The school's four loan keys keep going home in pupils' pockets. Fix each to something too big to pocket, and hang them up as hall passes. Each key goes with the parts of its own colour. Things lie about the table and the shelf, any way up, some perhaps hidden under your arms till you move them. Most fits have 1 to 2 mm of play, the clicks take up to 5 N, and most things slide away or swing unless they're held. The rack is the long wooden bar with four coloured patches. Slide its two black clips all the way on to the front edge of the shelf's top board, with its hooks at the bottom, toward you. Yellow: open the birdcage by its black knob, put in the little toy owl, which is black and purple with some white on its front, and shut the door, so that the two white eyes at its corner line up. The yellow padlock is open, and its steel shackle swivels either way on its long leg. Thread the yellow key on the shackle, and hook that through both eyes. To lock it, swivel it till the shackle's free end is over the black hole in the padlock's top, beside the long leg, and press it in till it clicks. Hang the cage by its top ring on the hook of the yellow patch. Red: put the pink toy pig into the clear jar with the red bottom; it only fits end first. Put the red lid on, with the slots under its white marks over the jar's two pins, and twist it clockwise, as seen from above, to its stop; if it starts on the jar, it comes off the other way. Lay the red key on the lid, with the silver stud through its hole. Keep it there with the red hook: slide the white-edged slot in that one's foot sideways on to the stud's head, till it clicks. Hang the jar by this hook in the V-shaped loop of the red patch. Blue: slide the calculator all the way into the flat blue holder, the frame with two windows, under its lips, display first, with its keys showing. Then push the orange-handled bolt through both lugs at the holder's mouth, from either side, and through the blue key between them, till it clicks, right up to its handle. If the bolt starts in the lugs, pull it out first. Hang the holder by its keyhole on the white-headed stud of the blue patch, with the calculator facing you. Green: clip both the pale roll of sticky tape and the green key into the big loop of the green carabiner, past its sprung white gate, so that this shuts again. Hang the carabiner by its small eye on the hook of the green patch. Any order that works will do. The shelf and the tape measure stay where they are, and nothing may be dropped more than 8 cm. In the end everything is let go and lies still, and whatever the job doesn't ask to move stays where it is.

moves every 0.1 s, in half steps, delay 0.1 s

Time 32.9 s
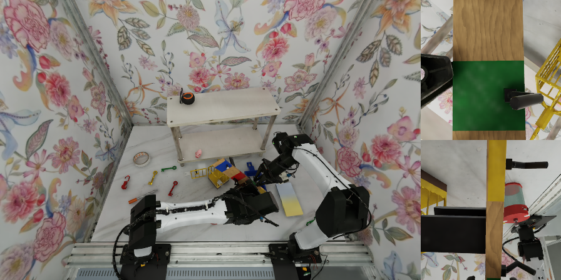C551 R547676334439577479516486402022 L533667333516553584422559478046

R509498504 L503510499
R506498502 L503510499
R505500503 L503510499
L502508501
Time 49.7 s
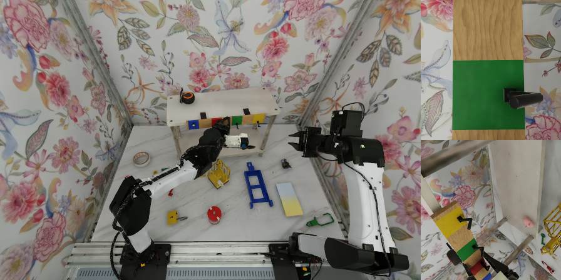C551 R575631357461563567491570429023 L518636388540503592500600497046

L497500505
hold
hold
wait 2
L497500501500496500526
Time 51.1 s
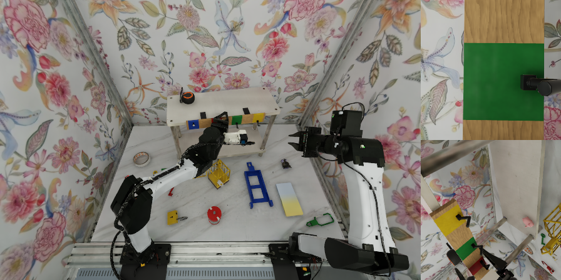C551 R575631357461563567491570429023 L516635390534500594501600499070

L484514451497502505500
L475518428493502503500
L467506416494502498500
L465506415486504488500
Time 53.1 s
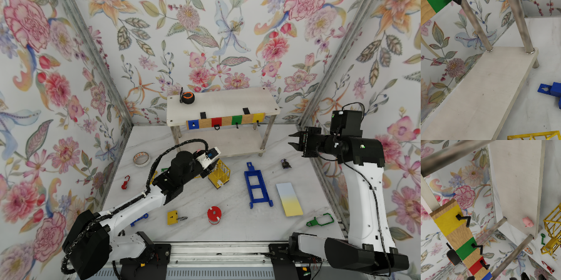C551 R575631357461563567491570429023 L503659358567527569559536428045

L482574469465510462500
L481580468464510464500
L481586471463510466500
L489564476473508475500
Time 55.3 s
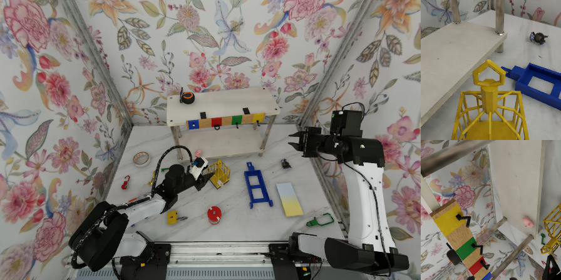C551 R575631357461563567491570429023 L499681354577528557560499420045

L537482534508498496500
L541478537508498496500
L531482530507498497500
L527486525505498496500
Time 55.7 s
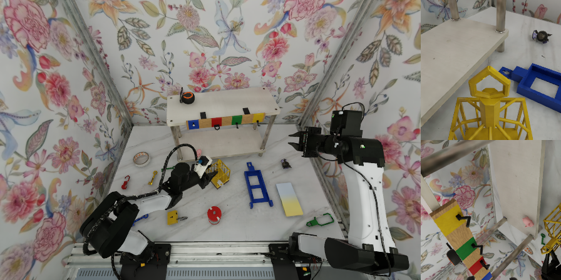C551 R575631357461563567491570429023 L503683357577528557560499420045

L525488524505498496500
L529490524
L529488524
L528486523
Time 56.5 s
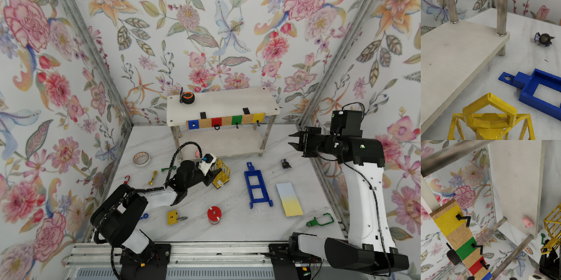C551 R575631357461563567491570429023 L508684360577528558560499420045

L516484513
L516484513
L514486512
L512488511
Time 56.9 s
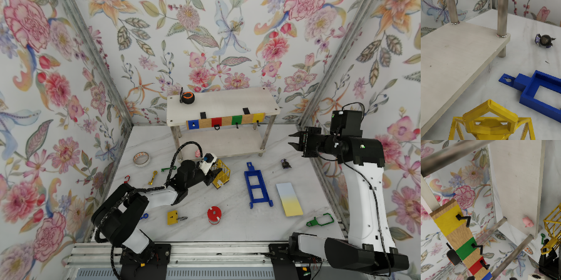C551 R575631357461563567491570429023 L509683361577527558560499420045

L506494506
L502498504
hold
hold
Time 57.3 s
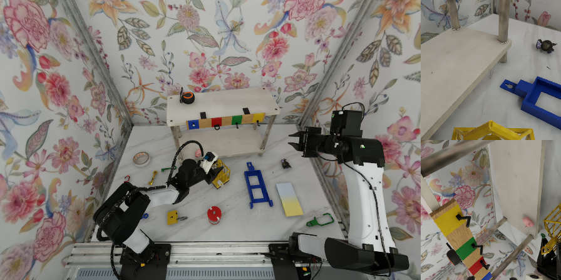C551 R575631357461563567491570429023 L510682362577525559561500421045

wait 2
L500500500499502502460
L500500500499502502460
L500502500499502502476
L498502499499500502485
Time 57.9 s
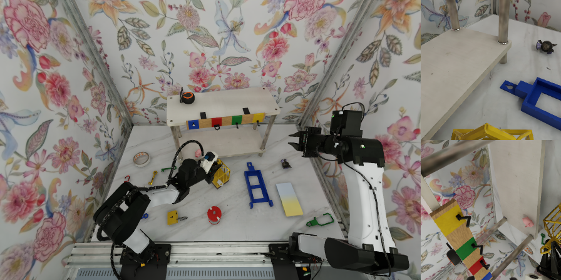C551 R575631357461563567491570429023 L510682362577525559561500421015

L498502499499500502485
L498502499499500502485
hold
hold
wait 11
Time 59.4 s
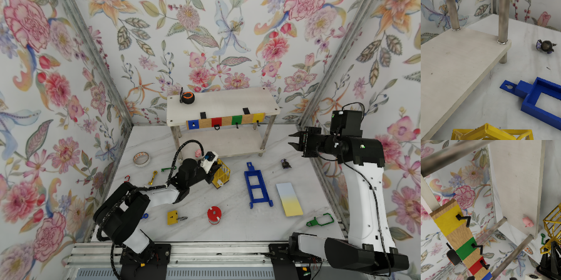C551 R575631357461563567491570429023 L510682362577526559561500421015

hold
hold
R486500493521486476540 L494498498489496502490
R470502487541474448540 L487494498478490504490
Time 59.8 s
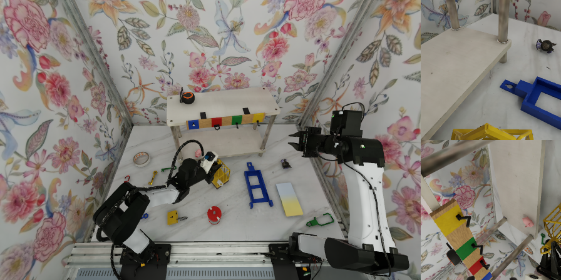C551 R575631357461563567492570429031 L510682362577526559561500421015

R449508471551464433540 L483480503468482501490
R445500463558462431531 L482470509464474493490
R448498466559464433522 L480476516462468489490
R451504472555466436507 L479482517461464486490
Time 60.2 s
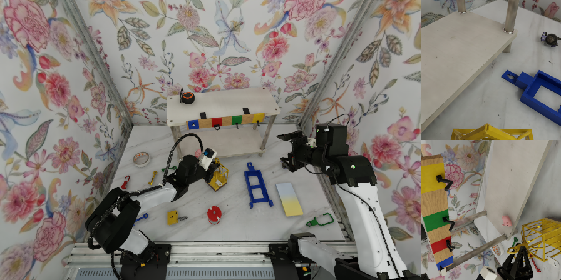C551 R563634349461560570527580447088 L507681362571537560567490426015

R446506476554468437500 L478486514461462486490
R445506478555468438500 L476490511461460486490
R442508476557468439500 L472492506461458486490
R442510476559468443500 L471492504462456485490
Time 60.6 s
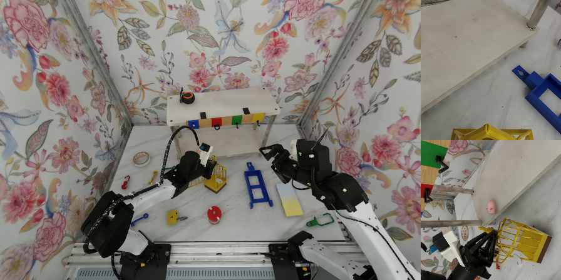C551 R549638341458554573561576478091 L503680364562546564578475443015

R437514475560468446500 L467492502464454486490
R434520473559468448500 L464492500466454487490
R429530472560468449500 L462488496468452486490
R428536471561468452500 L460484495468450486490
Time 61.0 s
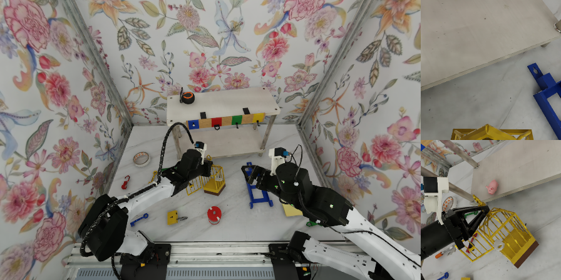C551 R535644332452549573581557515091 L498681363550557566587464466015

R429548470560468453500 L458480494473448487490
R427550469559466455500 L456474495476446486490
R425562465554466454500 L454466493481446485490
R424570462549466456500 L452458492484444485490
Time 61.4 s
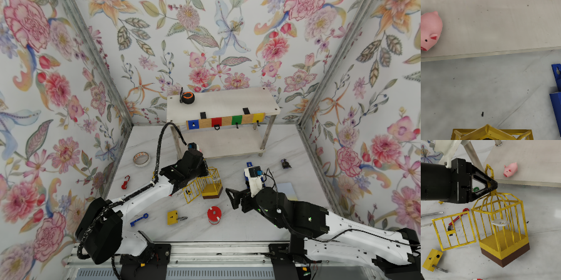C551 R520658321444544570583523551091 L490682359532570564591460498015

R436566467543472461500 L451458487484444485490
R447554475538476468500 L449462483484444487490
R457542481534480474500 L448472473481444489490
R457536481533480479500 L446480466479444491490
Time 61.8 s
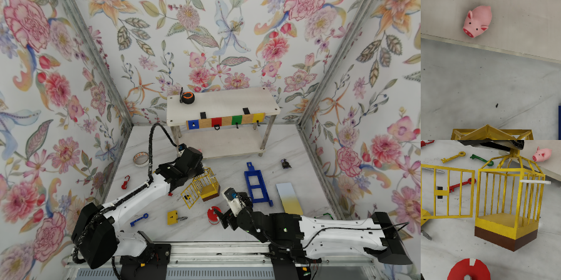C551 R510671314442547567574496567091 L483679356520575563588458521015

R458544480530480477500 L447488457477448494490
R461552476529480474500 L448494451474450495490
R474530488522488486500 L453494447476454496490
R487508498515496496500 L461494447477456494490
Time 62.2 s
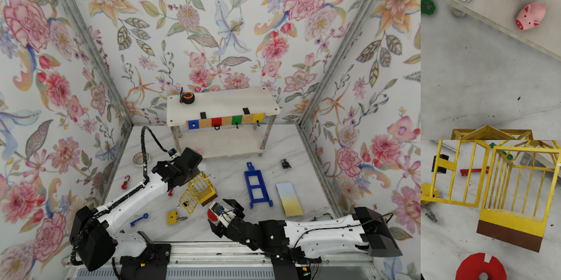C551 R503681308440548564561476575091 L475679349507584555581463546015

R499490509509504504500 L463490447480460494490
R501490510507506504500 L468488447482460495490
R503492509505506503500 L470484447483462493490
R504494508505506503500 L472482445484464494490
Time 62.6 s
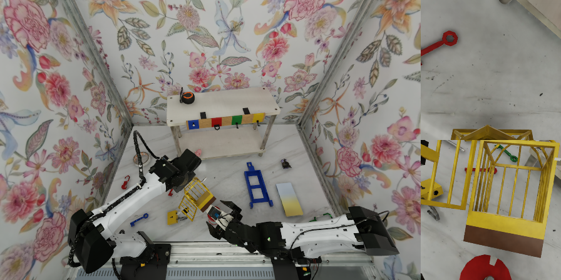C551 R501681308439547564559473576091 L470679341498589545571469564015

R503496507503504502500 L478486461489472495490
R504500505 L487490477493480496490
R503502502 L497494491498488496490
R504504501 L504494498499492497490
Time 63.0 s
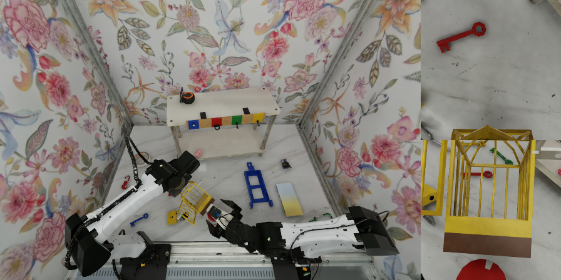C551 R501680309440545566561472574091 L466678335494592539563473573015

L504494501501494496490
L506494502
L505496503
L503498502
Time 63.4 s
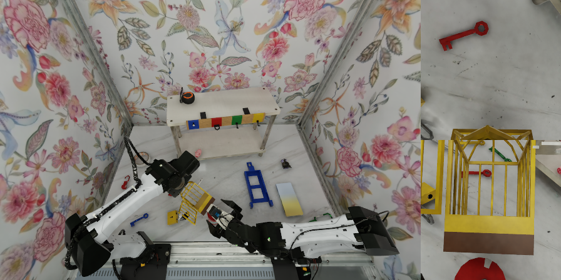C551 R502680309440545566561472574091 L466677334494592539560472575015

L503498502
hold
hold
hold
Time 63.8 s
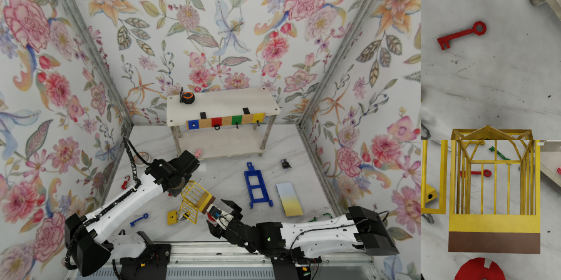C551 R502680309440545566561472574091 L467677335495592540559471575015

L501504498
hold
R494504506
R489508509
R486510514
R481512514
R478512512
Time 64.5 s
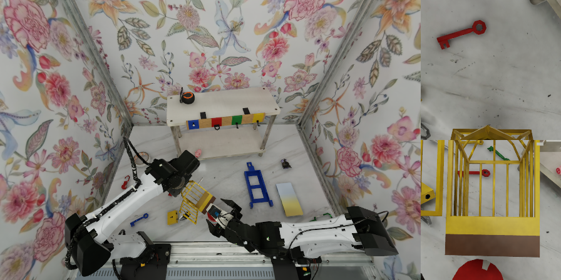C551 R501681310441545567561471573091 L467677335495592539559471575015

R476510511
R475508509501496503500
R478504507
R482500502
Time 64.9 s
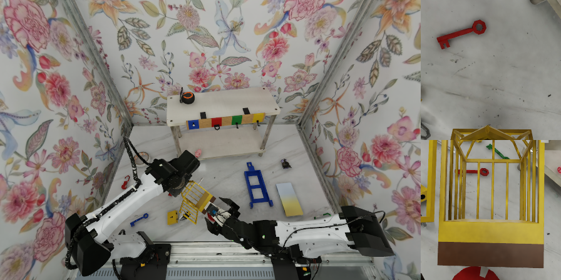C551 R500683312441545567561470573091 L467677335495592539560471575015

R486498500
R488500499
R490502501
R490502501
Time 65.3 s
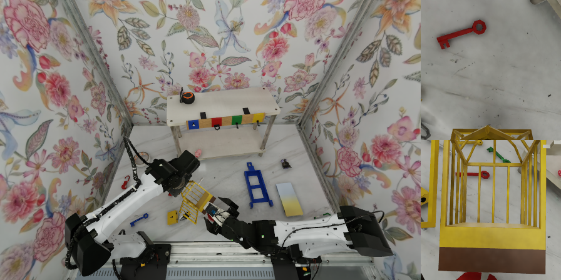C551 R499683312441544567561470573091 L467677335495592539560471575015

R492502502
R493502500
R496500499
hold
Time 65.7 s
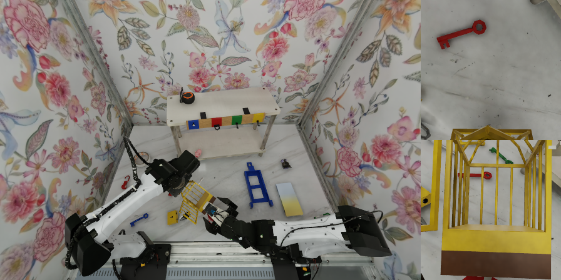C551 R498683312440544566560471574091 L467677335495592539560471575015

hold
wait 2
R491498506501498503500
R481498511
R479504517
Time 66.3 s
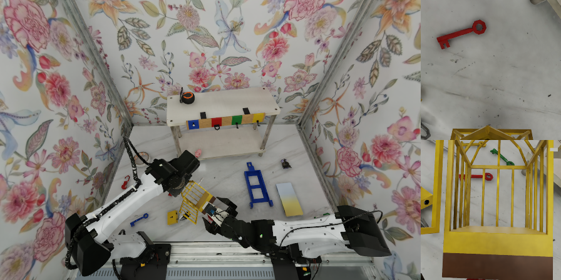C551 R497683313439544566560471574091 L467677335495592539560471575015

R478506519
R477500516
R478496514
R480494513
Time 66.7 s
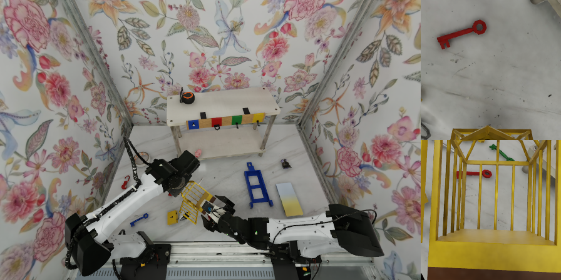C551 R496687316440545566560470574091 L467677335495592539560471575015

R480492513
R481492511501500503500
R481494511
R482490509
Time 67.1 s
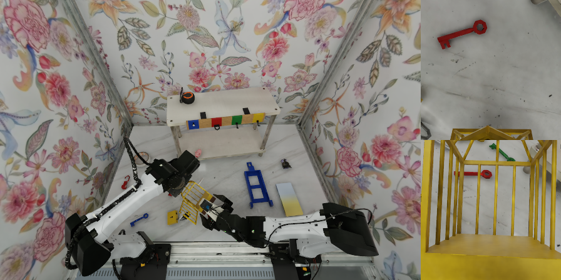C551 R494688318440546566560470575091 L467677335495592539560472575015

R487488508
R489486505
R489484502
R490484501
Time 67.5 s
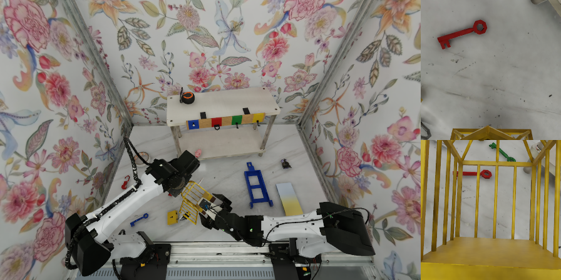C551 R494689318441546566560470574091 L467677335495592539560472575015

R490484501
R492488502
R494492501
hold
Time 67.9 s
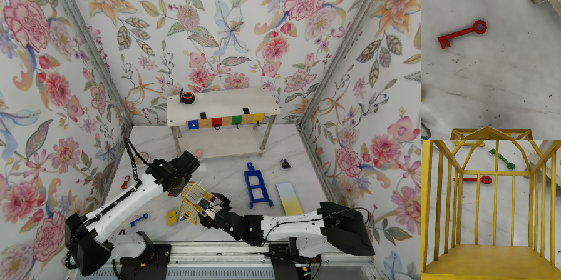C551 R492687319440545566560471574091 L467677335495592539560472575015

hold
hold
R500502500500500500460
R500500500500500500460
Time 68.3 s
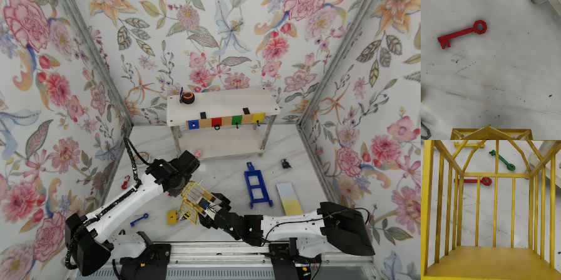C551 R492687319439544566560471574086 L467677335495592539560472575015

R500500500500500500460
R500500500500500500460
R500500500500500500460
hold
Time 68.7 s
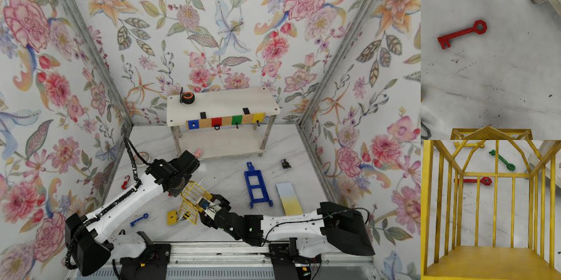C551 R492687319440544566560471574080 L467677335495592539560472575015

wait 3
L494502494498500503514
L486504488494498506514
L492482483497498505512
R502494501 L496460478498500503500
R501490503 L501438474
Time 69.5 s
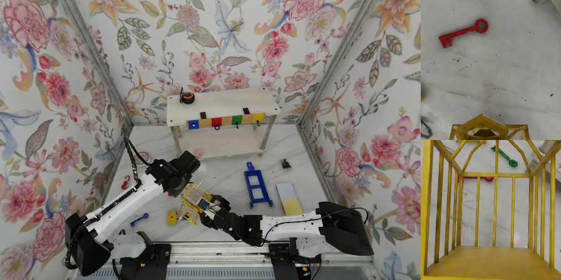C551 R492688318440546565559471575080 L467676334495592538560472575028

R501490503 L501426477502500501500
R501490503 L493450478
R501490503 L483478482497496508500
R502490501 L477496487496494509500
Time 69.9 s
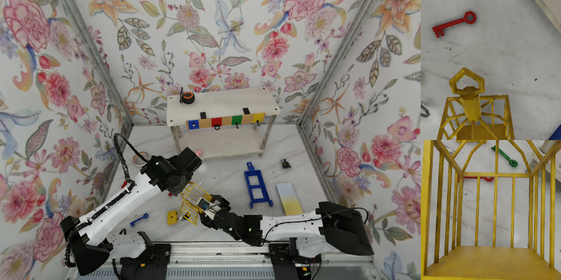C551 R492688318440546565559471575080 L470667332499591541561468573028

R502490501 L481496492497496508500
R499490502 L482494495498496506500
R499492502 L483494496500496507500
R502492501 L487494498501496506500
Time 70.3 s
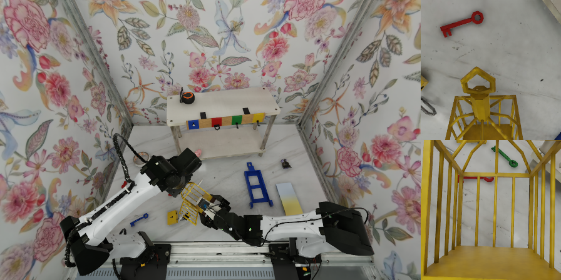C551 R492688318440546565559471575080 L469667330497592539560471574028

R499492502 L490494501
R501494503 L493494503
R500498500 L496496502
hold
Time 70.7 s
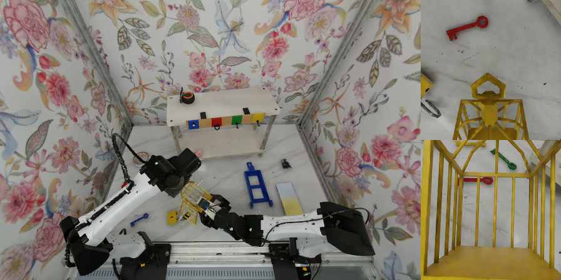C551 R492687319439545566560471575080 L468667330495592539560472575028

hold
hold
hold
hold
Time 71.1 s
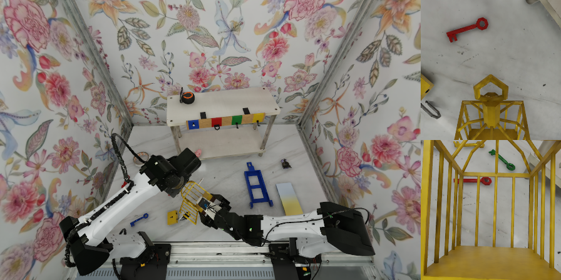C551 R492687319440544566560471574080 L467667330494592539560472575028

R501508520500490486490 L471502504498546511500
R501512542500480471490 L438502507496590524500
R505514558497470462490 L406504507498604528500
R501514556494460458490 L400506503498608528500
R502524537489450455490 L402510507499598526500
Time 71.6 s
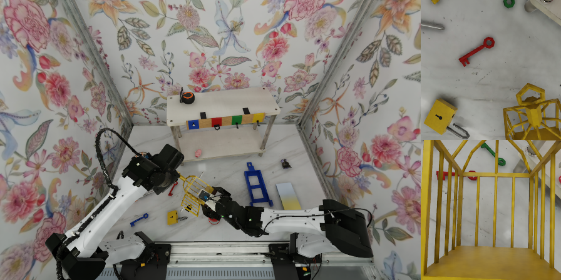C551 R494686328442549565555465575080 L454665332496591541580478557028

R506536523483444453490 L405514514501590524500
R515548510479440452490 L412514516500578522500
R522554503473438453490 L421512517501568517500
R533552493470436458490 L428508517503562514500
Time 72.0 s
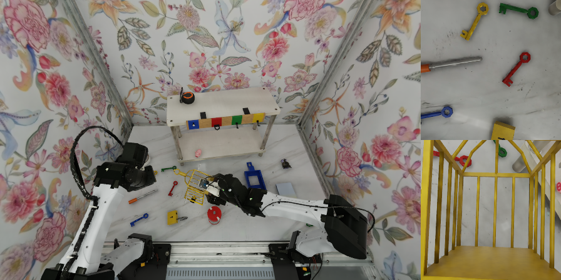C551 R498686339442561554535458584080 L433666332496592539594490532028

R538546487464436464490 L430508518504556512500
R554542480459436471490 L431508521504554512500
R564542475453438473490 L430506526505552511500
R583552462444446475490 L461500527507542507500
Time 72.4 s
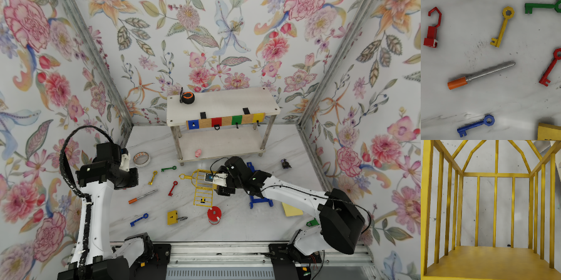C551 R506689345444574536510463592080 L418667332496593536599498516028

R592560448438452478490 L488492528511534505500
R586566439436460484490 L510486528515528503500
R575562437439468491490 L511484524514518500500
R544566433447474496490 L509486523514514497500
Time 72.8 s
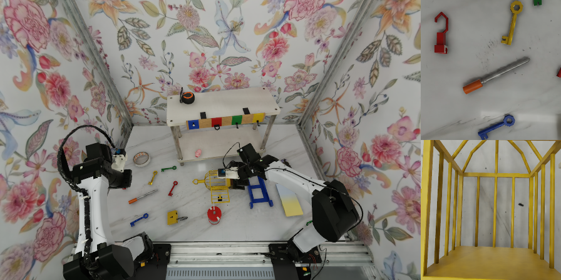C551 R521696349450585516494479597080 L413669333497594535600501505028

R518568430456480502490 L509486523514510497500
R499550432463484505490 L507486519511508498500
R494538433465486506490 L504490515508504498500
R493524438468490505490 L502494508
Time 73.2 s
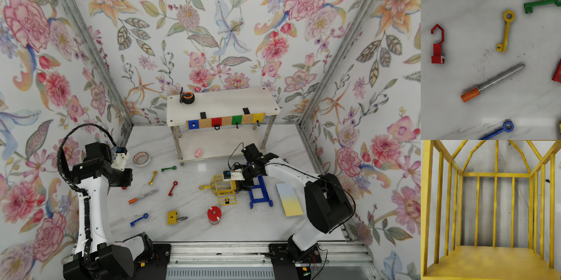C551 R526702348452587507489486598080 L414667335500592539600500500028

R494524441469490503490
R495524442469492503490
R497524440469492503490
R497522443469492503490 L499502497
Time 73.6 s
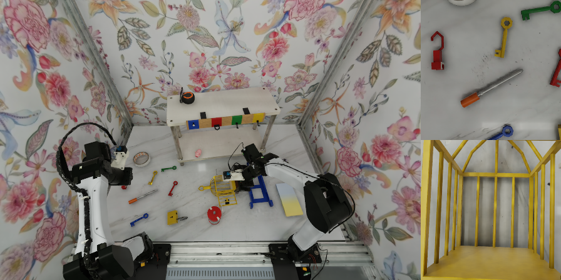C551 R525703347450587505487487598080 L414667336501591541600499499028

R501520448473494501490 L499502497
R506516458478496497490 L499502497
R509514465482498495490 L499502497
R510512471484500494490
